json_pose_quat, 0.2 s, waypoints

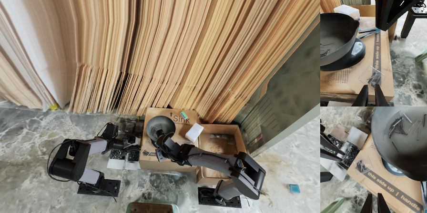R 192 13 287, 37 45 -81, 54 -81 -21, 9. L 206 131 253, 7 -89 -46, -100 -8 0, 12. Camera -147 -9 1189, 57 4 -82, 8 -100 1
{"right": {"position": [0.192, 0.013, 0.287], "rotation": [0.180, -0.919, -0.245, -0.252], "gripper": 0.009}, "left": {"position": [0.206, 0.131, 0.253], "rotation": [0.353, 0.626, -0.581, 0.383], "gripper": 0.012}}

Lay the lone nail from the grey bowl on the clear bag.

{"done": true}
